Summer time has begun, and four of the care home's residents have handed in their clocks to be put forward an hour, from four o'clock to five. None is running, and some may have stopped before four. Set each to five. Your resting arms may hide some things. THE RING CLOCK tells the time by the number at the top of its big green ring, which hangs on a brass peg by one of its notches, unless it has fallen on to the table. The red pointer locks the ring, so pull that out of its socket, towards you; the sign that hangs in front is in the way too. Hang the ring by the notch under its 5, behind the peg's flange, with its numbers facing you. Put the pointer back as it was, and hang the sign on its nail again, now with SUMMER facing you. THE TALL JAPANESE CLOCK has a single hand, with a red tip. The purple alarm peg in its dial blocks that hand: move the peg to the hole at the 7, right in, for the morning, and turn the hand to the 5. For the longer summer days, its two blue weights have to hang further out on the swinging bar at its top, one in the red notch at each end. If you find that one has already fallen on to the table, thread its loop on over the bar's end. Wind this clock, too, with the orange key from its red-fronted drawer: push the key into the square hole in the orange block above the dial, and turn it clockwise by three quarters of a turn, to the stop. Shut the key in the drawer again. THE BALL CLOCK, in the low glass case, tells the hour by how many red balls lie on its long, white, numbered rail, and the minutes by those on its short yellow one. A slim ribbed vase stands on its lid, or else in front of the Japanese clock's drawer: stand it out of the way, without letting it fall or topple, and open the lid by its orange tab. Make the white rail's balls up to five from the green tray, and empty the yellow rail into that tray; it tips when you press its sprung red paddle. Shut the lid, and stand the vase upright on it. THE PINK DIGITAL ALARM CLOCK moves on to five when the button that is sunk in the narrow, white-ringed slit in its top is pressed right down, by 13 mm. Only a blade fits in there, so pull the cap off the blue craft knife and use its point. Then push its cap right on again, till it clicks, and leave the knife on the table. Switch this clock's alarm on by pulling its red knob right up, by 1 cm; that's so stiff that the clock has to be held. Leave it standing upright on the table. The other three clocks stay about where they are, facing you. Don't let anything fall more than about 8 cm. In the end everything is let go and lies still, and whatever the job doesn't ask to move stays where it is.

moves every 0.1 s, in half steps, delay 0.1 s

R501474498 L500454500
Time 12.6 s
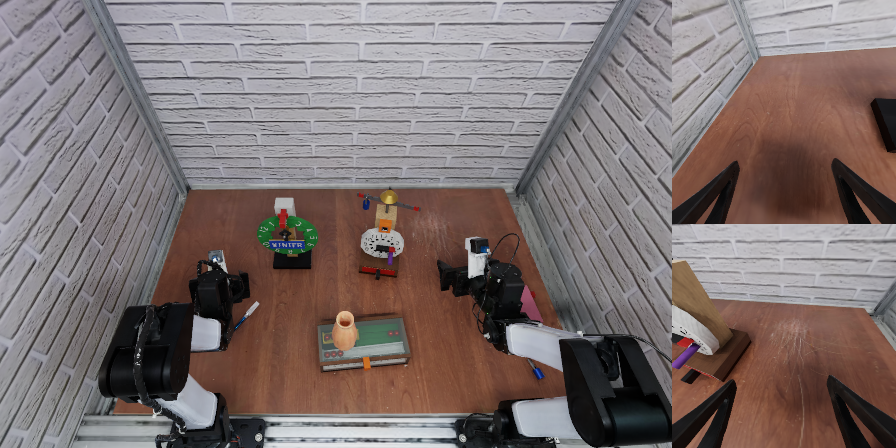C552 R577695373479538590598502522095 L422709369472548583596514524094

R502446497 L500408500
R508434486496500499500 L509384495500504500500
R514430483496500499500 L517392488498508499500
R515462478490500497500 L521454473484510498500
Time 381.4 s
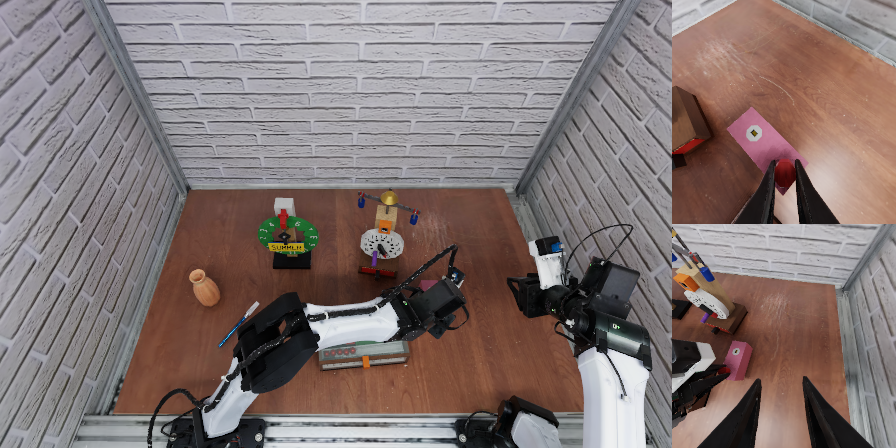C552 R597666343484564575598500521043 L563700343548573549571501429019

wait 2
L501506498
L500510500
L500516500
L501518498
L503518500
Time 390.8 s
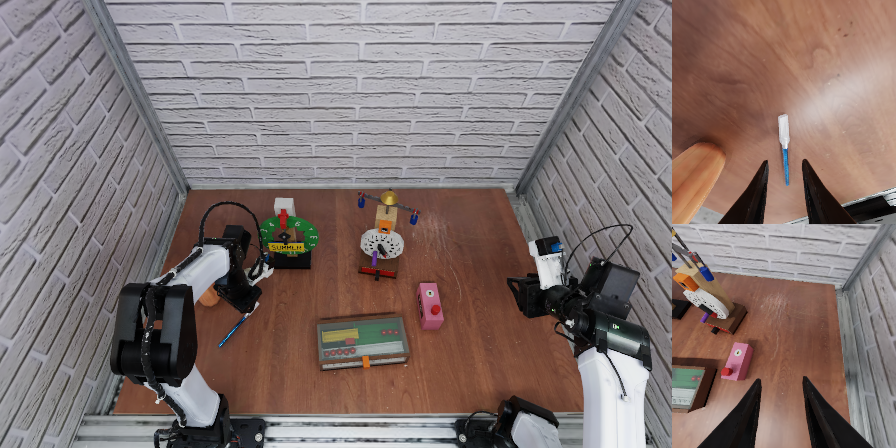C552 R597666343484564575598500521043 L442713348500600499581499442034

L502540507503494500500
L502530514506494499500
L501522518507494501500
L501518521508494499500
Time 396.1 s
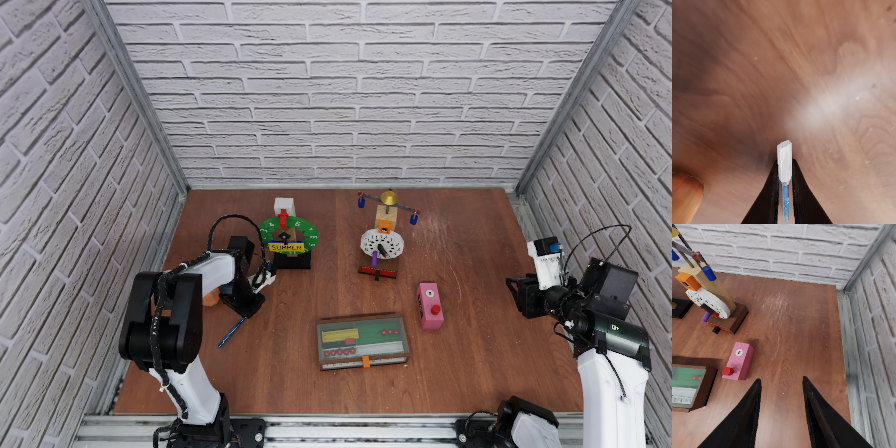C552 R593666342481563576597498526043 L443723347501600497583497444012

R448496482514480473494 L514422508501492498490
R447498484515480468494 L526428505500486497490
R463504489511486473500 L524448499497488498490
R466500488512488471500 L541452487494482495490
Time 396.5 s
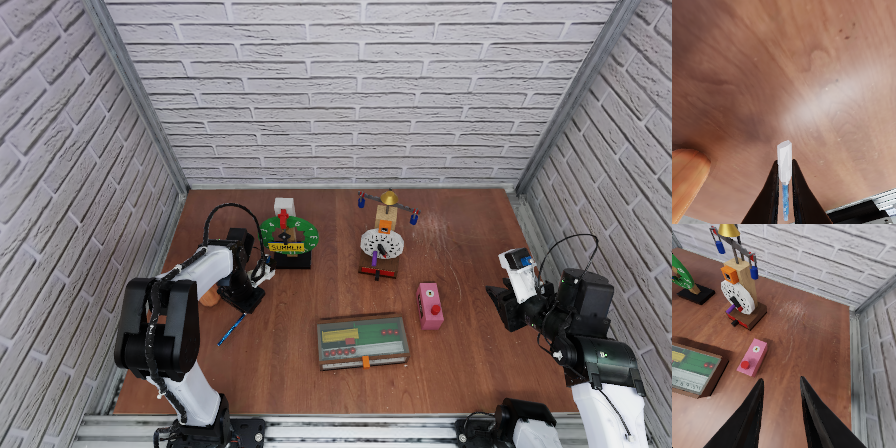C552 R579665337472559576589485544038 L446715346504600495585494447012

R469496491516490470500 L556452481489472491490
R468496492514490473500 L551454490493476492490
R469494494515492474495 L560452489492470491490
R471494495518494471495 L564450484487466490490
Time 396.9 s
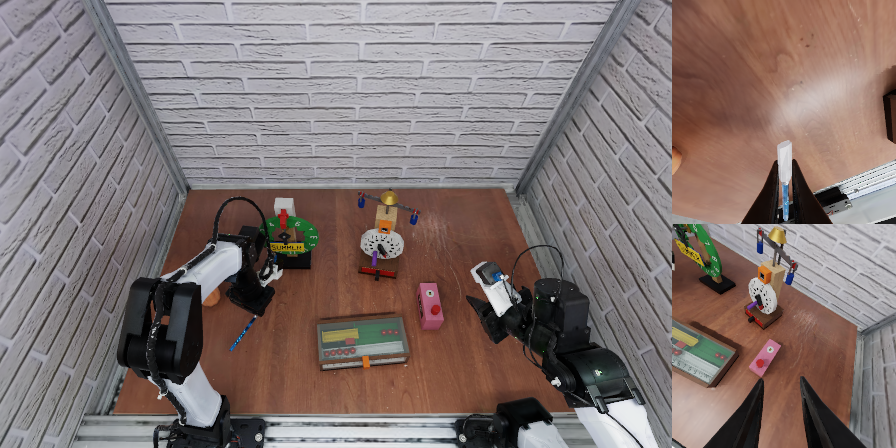C552 R572666334471557576581472552035 L453711342509599488589487457012

R471494495517494475500 L558454487491470493490
R468490495520494475500 L565452485487466490490
R470488499521498473500 L569454480486464489490
R473488499520498478500 L560458486487468490490
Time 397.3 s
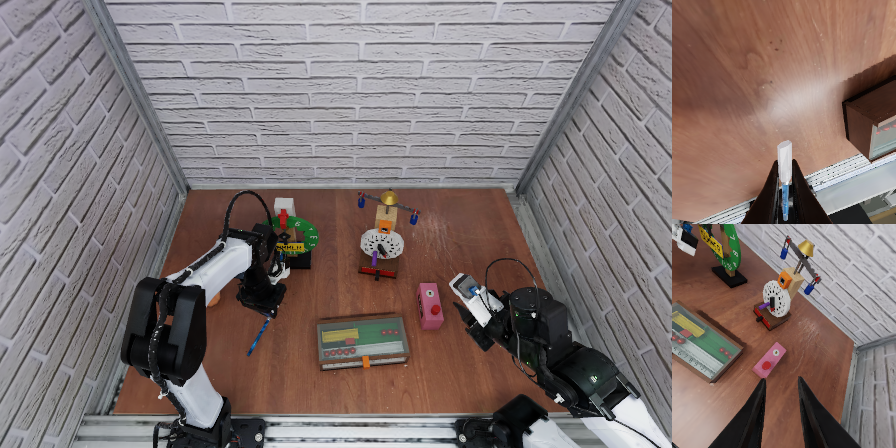C552 R561666330466556576567458561033 L463706339516597482594479472012

R467488500519496476500 L567456486486466489490
R465490503520498475500 L571454487484462488490
R468488502519498479500 L562460493487468490490
R461484497522494479500 L569460493486468489490
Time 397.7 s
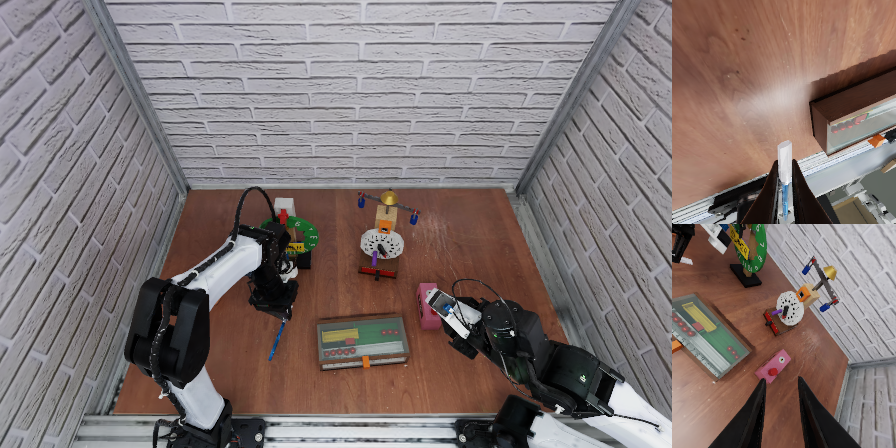C552 R552667326463556574553447567033 L474702336526594477595471488012

R458476495526492477500 L573458494481464488490
R464476497522492482500 L561464500485470490490
R459474491523492480500 L567464502483468489490
R456466485525492481500 L572466503480466490490
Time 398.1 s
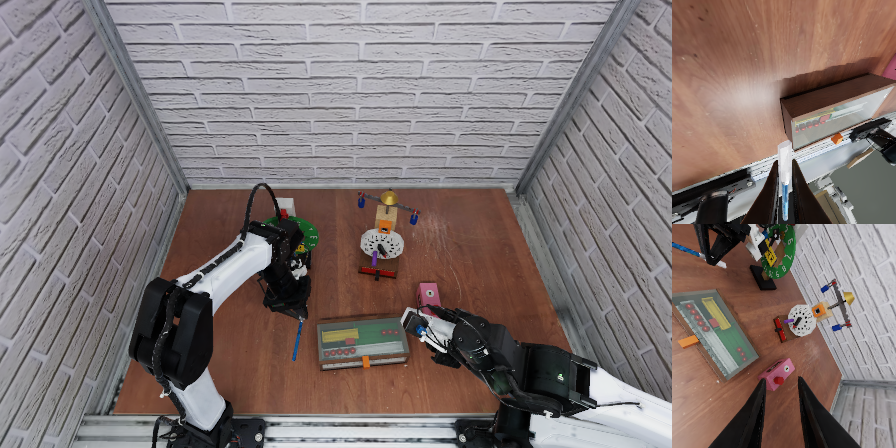C552 R545669323463556574540437567033 L483697334535590474594465505012

R455462483524490486500 L565468505483470489490
R456466478522490485500 L568466508483470489490
R460468473524492483500 L568466510481468488490
R456466468522490485500 L569468513483470489490
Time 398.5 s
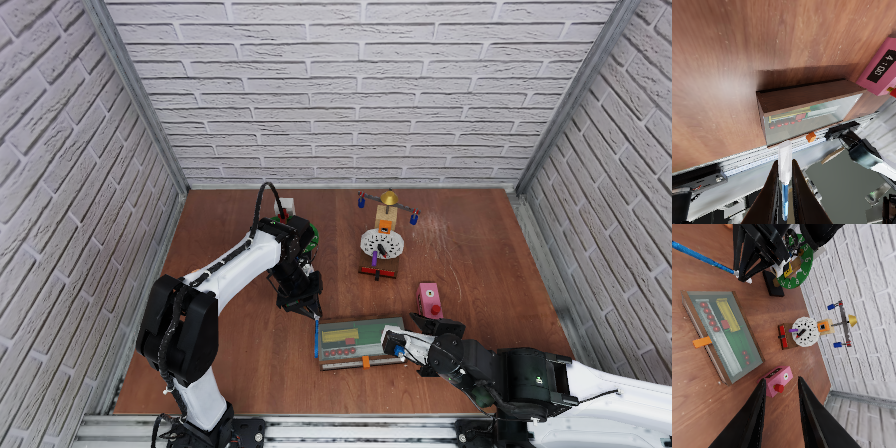C552 R535668316459555573523429566033 L492693334543585471590462522012

R456468463524490483500 L576466514484468488490
R460476463522492482500 L580464518483466486490
R468476467521494483500 L575464521487468487490
R481478485517500491500 L573466524488470486490
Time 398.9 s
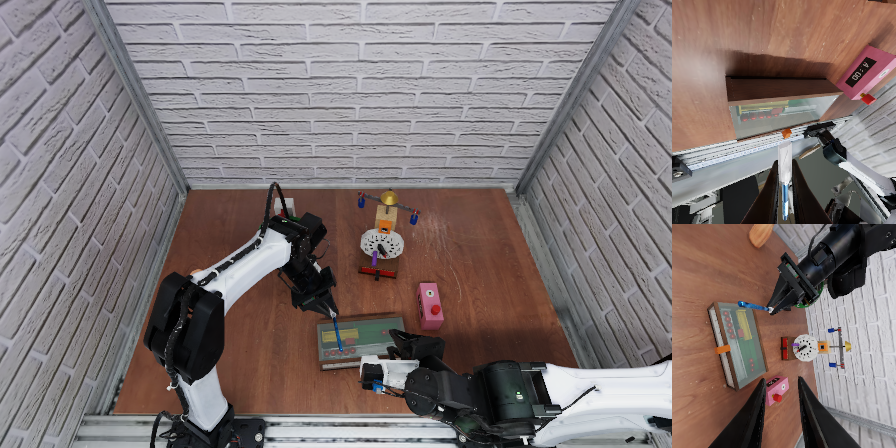C552 R525667307455554571506422563033 L502689333552580469583461539012

R495480503514506496500 L567468522490472487490
R500480510511508499500 L562470521490474487490
R497482510511506499500 L557472522494478488490
R498480509510504500500 L547476522497484490490
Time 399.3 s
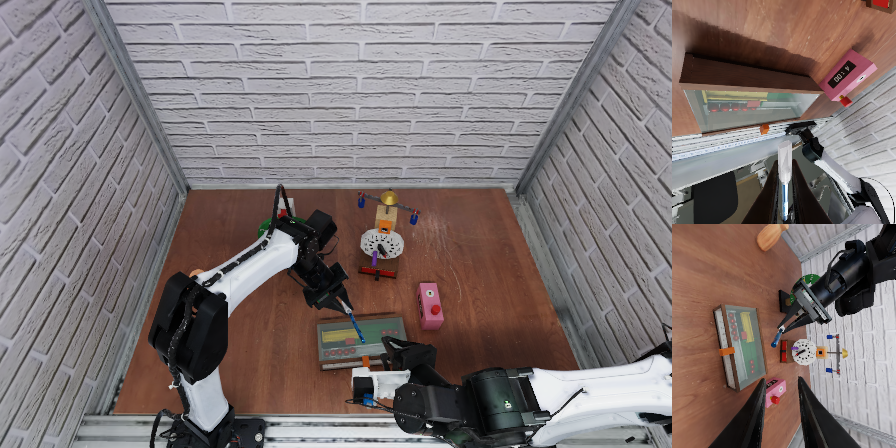C552 R523667306456554572503421561033 L509687334559575470576461552012

R496482515510504500500 L535482523501488493490
R495486519509504502500 L527484521503494492490
R494490523509506502500 L521488519505496494490
R494496523507506501500 L518488516507498495490
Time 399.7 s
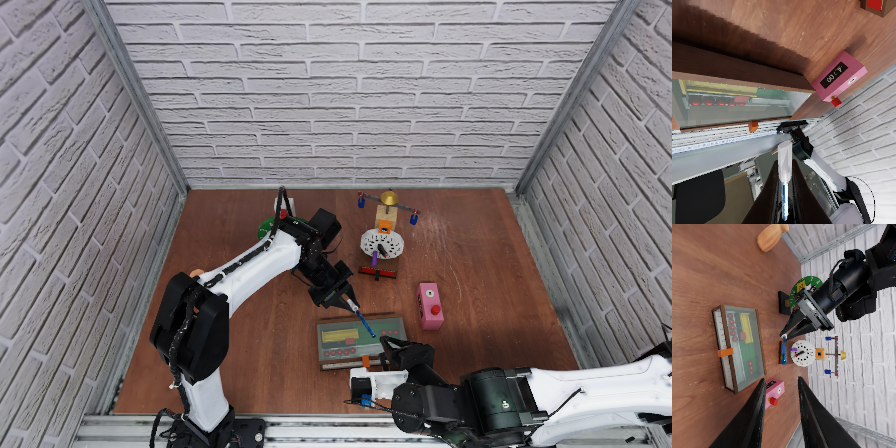C552 R522667307455552573503420560033 L511686334561573471573461556012

R494502523506504499500 L516490518508500496490
R494506521506502499500 L515490517508500496490
R495504516 L513490513507500498490
R497500510 L508494509
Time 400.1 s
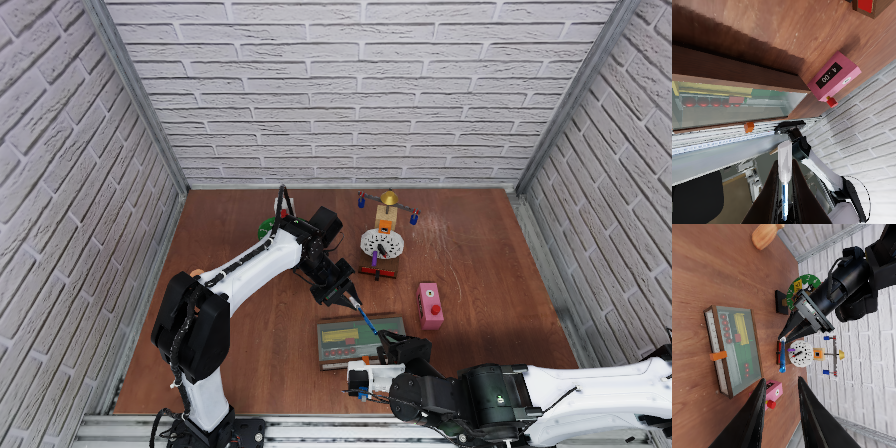C552 R522668309456551574503419559033 L513684336563573473572459556012

R497496508 L503498505
R499496507
R502498507
R504498508
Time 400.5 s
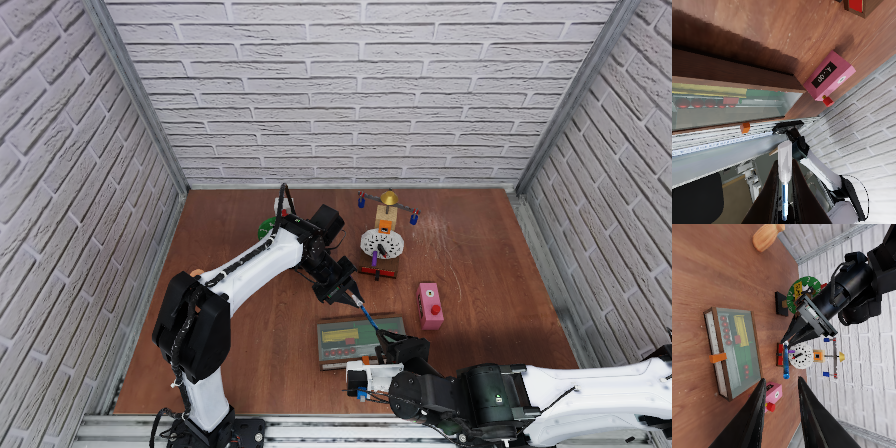C552 R521667309455551573503419559033 L514684336563573473572458556012

R504500508
R502500507
R502498504
R502498504
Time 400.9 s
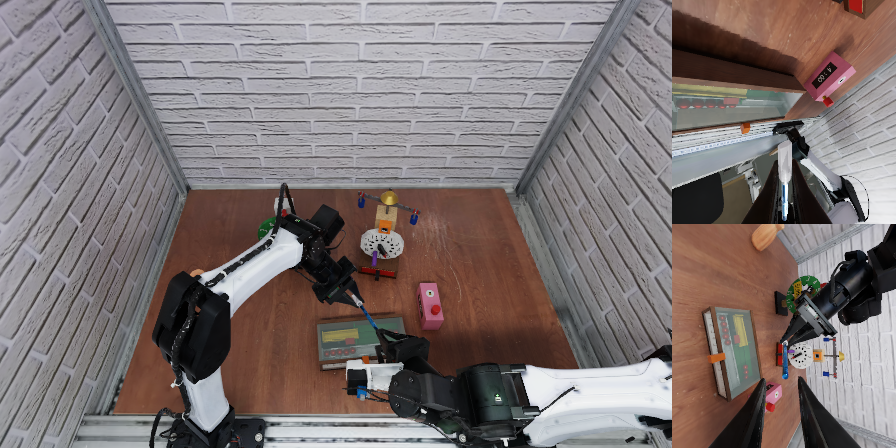C552 R521668310455551574504419558033 L514684336563573473572458555012

R503498502
hold
hold
hold
